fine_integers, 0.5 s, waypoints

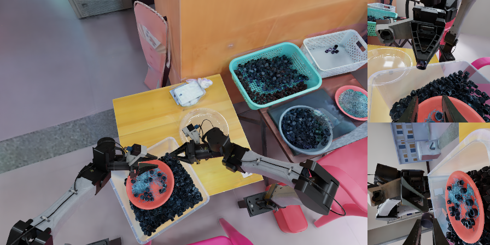R 252 -45 172, 18 95 -25, -12 -23 -97, 16. L 248 31 163, -20 -95 -24, -97 14 22, 32. Camera 51 -28 966, 37 -10 -92, -26 -96 0
25158,-4470,17211,-18037,2409,-793,1596,24760,3118,16297,13546,-13225,7966,3159

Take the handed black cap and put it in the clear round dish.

28404,-11574,16211,-21482,1903,-1434,936,24716,6758,17297,14096,-17971,7641,3264
